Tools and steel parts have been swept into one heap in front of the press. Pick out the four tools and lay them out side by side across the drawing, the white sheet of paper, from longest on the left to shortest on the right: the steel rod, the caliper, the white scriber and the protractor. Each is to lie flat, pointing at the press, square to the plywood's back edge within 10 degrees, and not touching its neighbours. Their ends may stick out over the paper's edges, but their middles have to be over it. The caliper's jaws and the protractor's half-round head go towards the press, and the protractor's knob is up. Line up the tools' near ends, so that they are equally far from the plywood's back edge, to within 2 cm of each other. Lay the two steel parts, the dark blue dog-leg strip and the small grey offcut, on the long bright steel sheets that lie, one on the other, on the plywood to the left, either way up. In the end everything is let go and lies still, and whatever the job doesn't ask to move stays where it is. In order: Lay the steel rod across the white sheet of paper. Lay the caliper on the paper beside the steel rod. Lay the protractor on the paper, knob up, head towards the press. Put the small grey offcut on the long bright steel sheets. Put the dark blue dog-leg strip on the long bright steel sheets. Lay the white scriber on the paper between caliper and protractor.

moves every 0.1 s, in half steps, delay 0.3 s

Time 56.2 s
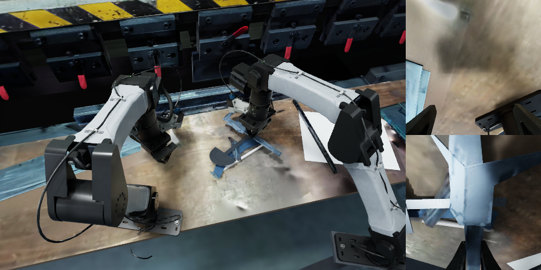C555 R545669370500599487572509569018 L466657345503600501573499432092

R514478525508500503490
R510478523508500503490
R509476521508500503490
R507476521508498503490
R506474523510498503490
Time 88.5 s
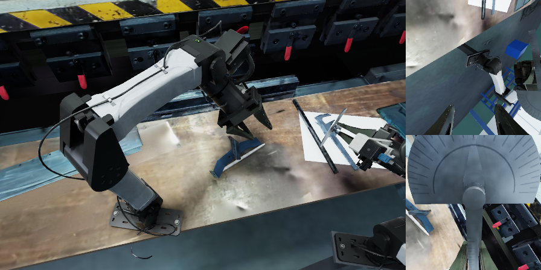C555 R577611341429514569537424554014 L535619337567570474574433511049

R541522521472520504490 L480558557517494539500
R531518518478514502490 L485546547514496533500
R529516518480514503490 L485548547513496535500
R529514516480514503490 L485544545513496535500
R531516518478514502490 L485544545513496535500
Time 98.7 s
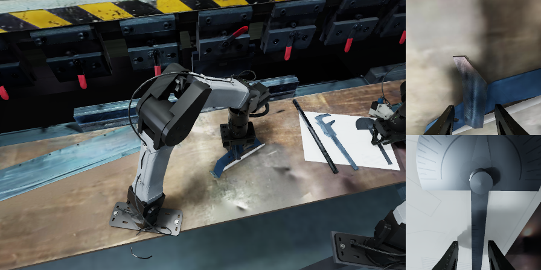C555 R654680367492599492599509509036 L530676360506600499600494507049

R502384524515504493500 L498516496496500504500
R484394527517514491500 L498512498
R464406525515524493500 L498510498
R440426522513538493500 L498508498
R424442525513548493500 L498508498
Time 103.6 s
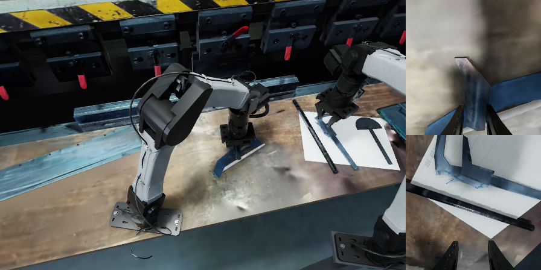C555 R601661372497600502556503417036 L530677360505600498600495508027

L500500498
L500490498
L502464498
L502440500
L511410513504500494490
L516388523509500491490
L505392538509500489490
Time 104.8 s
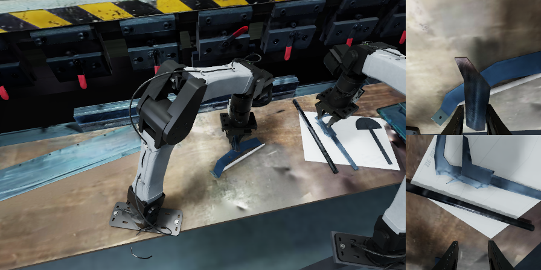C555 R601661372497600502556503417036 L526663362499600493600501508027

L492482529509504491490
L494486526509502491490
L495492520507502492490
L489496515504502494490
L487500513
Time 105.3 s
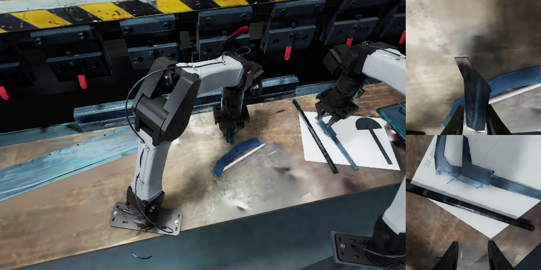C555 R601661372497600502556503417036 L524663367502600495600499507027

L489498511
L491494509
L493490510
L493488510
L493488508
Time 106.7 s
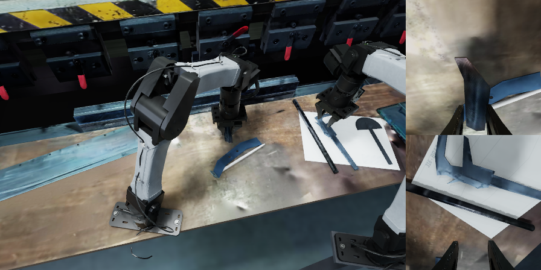C555 R601661372497600502556503417036 L522665369503600496600498506027

L500488504
L500488504
L500488504
L500488504
L500488504
L500488502
L502488502
L502488502
L502488502
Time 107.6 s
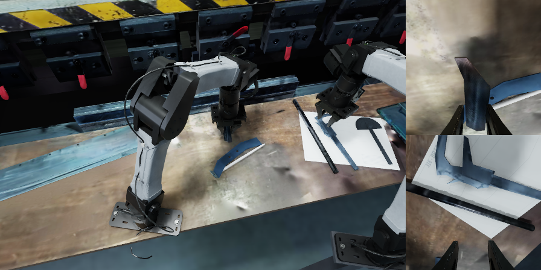C555 R601661372497600502556503417036 L522665369503600496600498506027

L494476500502502498490
L486462497502506498490
L461458491504516498490
L443458488506524496490
L445472486504524498490
L437488479502530502490
L429502477502534504490
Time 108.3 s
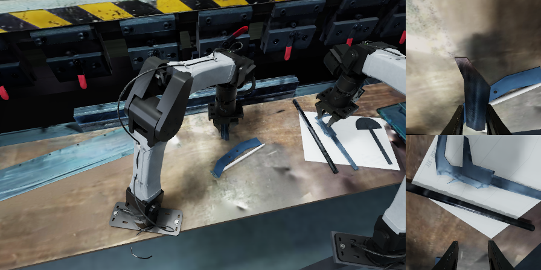C555 R601661372497600502556503417036 L517659369505600498600496502027

L418504474502538504490
L413500478506540502490
L415500480506544502490
L417502480506544502490
L417502480506544504490
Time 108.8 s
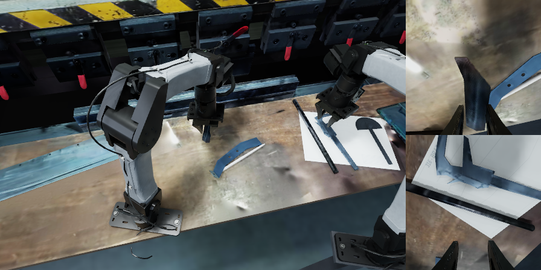C555 R601661372497600502556503417036 L501658363505600497599495484027

L415502480506546504490
L417502480506546504490
L417504478506546504490
L418504476504548504490
L418504476504548504490
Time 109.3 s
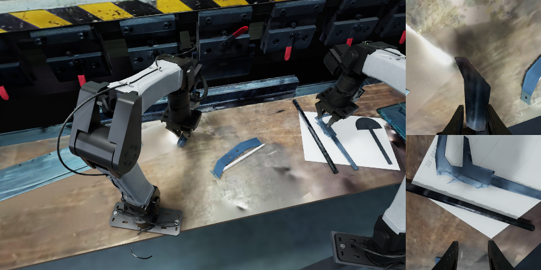C555 R601661372497600502556503417036 L484657359505600500593496463027

L418504476502548504490
L416506474502548504490
L418506474500548504490
L417508480500548504490
L417508486498548504490
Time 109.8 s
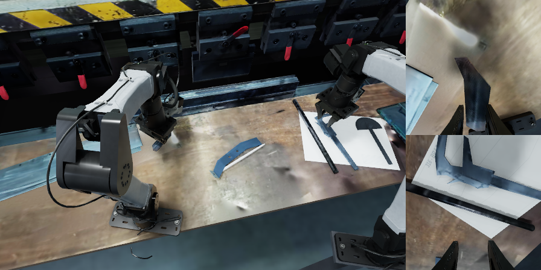C555 R601661372497600502556503417036 L466657355505600504582498443027

L419508488498546504490
L420510496498542502490
L417512506498540502490
L417512516498538502490
L440502520500532502490
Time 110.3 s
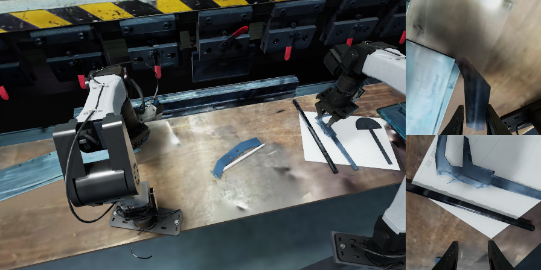C555 R601661372497600502556503417036 L447657353504600505570501428027

L436496525504530502490
L426498529504528502490
L412500530504528500490
L436502525502524500490
L438500526504524500490
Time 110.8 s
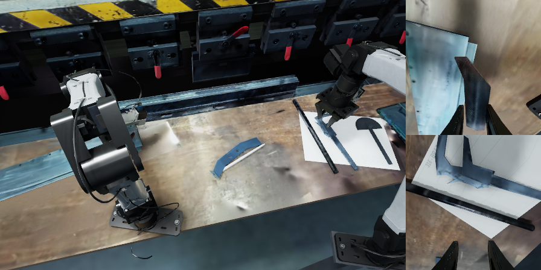C555 R601661372497600502556503417036 L432659354504600503558500419027

L430502527504526500490
L414502530504526500490
L436504525504522500490
L440514526504522500490
L440524526504520498490
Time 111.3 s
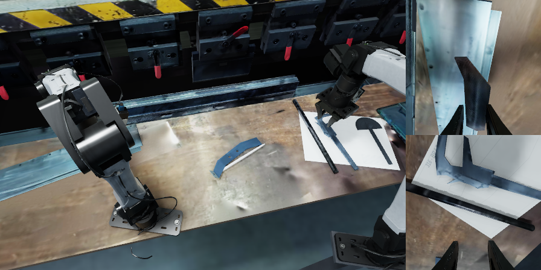C555 R601661372497600502556503417036 L417660357504600503548501412027

L444526524502518498490
L467534518502514496490
L481536519504510498490
L489540515502506498490
L497544508500504494490
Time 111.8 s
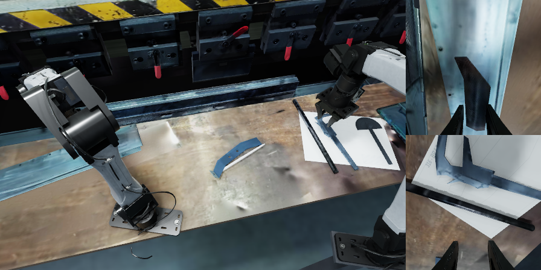C555 R601661372497600502556503417036 L406664359504600503539502408027

L506540498497502492490
L510538497497502490490
L510536499497502492490
L510538499497500492490
L510540499497500492490
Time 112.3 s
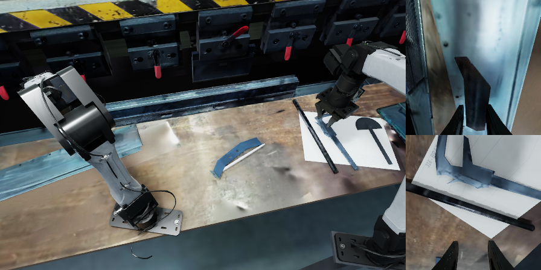C555 R601661372497600502556503417036 L403668361501600506537505407027

L510540499497500492490
L512534497497500492490
L512528497497500492490
L510522499497500492490
L510520499499500492490
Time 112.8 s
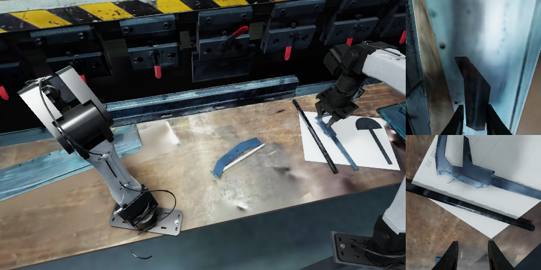C555 R601661372497600502556503417036 L403671361501600506536505407027

L510518501499500492490
L510518499499500492490
L510518501499500492490
L510518501499500492490
L510518499499500492490
L510518499499500492490
L510518501499500492490
L510518501499500492490
L510518501499500492490
L510518501499500492490
L510518501499500492490
L508514499498500494490
L506510498
L504506498
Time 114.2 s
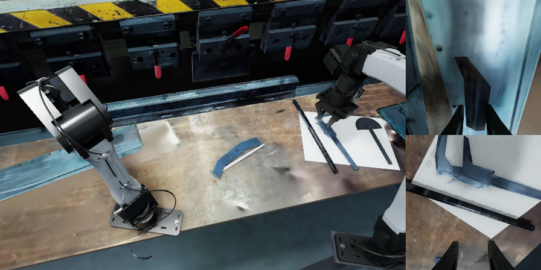C555 R601661372497600502556503417036 L404672361503600506537504407027

L502504498
L502504498
L502504498
L502504498
L502504498
L502504498
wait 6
L500504500
L500508500
L500512500
L500514500
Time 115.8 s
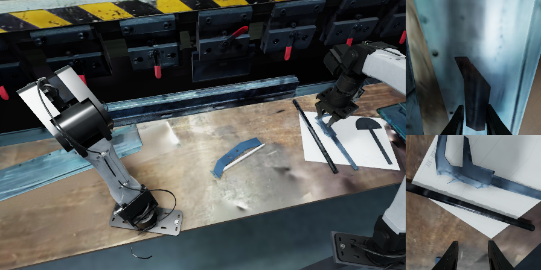C555 R601661372497600502556503417036 L405674361505600505537503407027

L500514500
L500512500
L500506500
hold
hold
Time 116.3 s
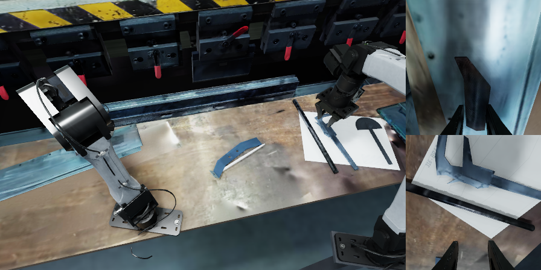C555 R601661372497600502556503417036 L405677361505600505537503407027

hold
L500500500500500500524
L500500500500500500524
L500500500500500500520
hold
hold
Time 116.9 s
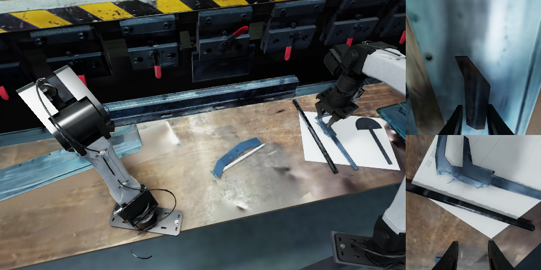C555 R601661372497600502556503417036 L405677361505600505537503407050

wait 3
L500486500
L500472500
L498440496
L494406496
L492376497509498511500
L498360496513496513500
L525388492511492511500
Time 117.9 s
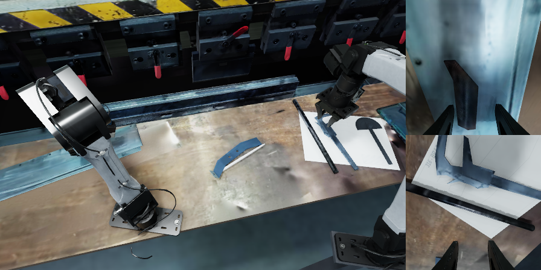C555 R601661372497600502556503417036 L408674358511599500537496407050

L545420491511486509500
L553446494510484507500
L575468489506482500500
L587482488502480498500
L595486487502478496500
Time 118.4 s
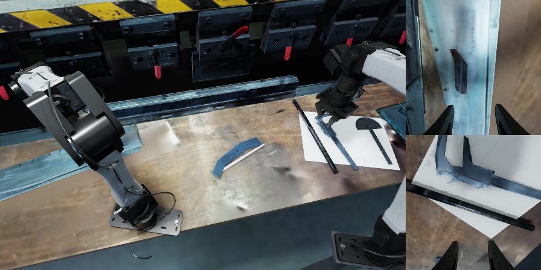C555 R601661372497600502556503417036 L412655354506600505542503409050

L569486493504480498500
L569486491504480498500
L577490488502478498500
L591490485502476496500
L567488489504478498500
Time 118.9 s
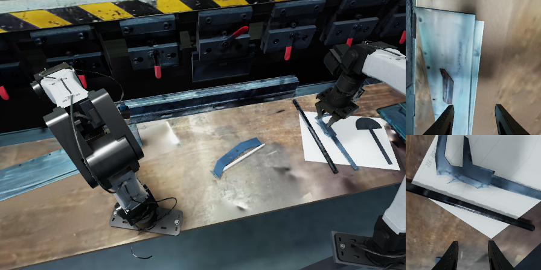C555 R601661372497600502556503417036 L427654352507600507550503414050

L567490489504478498500
L577492488502476496500
L590492482502474496500
L567490487502476496500
L565492485502474496500
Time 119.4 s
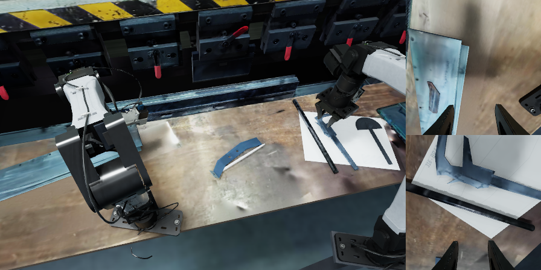C555 R601661372497600502556503417036 L443654349508599508558503418050

L573494483502474496500
L586494480502472496500
L563492485502474498500
L561494482500470498500
L568494481500470498500
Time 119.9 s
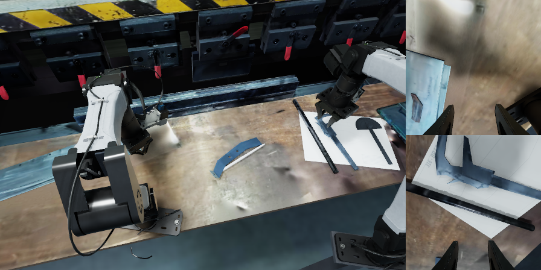C555 R601661372497600502556503417036 L459653347509599511565502424050

L578494478502468498500
L553494484502470500500
L551494486504468500500
L561494486504468500500
L575494485506468500500
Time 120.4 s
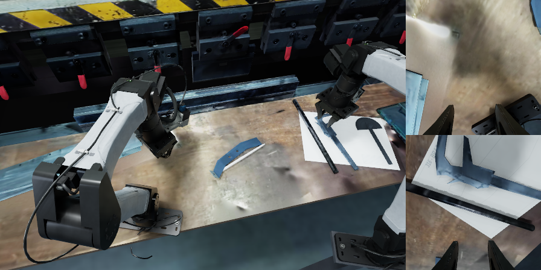C555 R601661372497600502556503417036 L474653343511599510572499431050

L551494492506470500500
L550494496506466500500
L562490499508468501500
L579488496508468499500
L560482504510470499500
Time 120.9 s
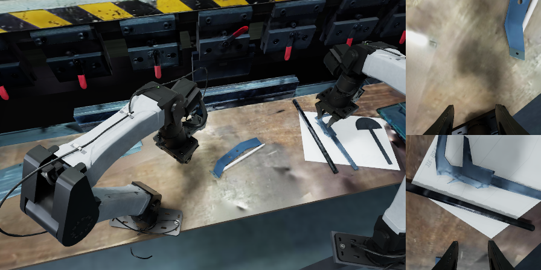C555 R601661372497600502556503417036 L487653339511599511579498439050

L564478509512470495500
L572480509514472495500
L580482508514474495500
L553482510512476495500
L539492515512480495500
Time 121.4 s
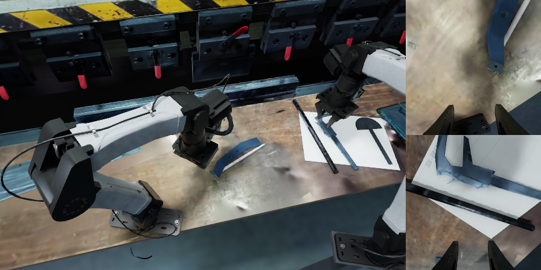C555 R601661372497600502556503417036 L501655336508599511586498449050

L535500517512484495500
L535508515512488497500
L527508510510490499500
L515510509508494501500
L505512508508496503500
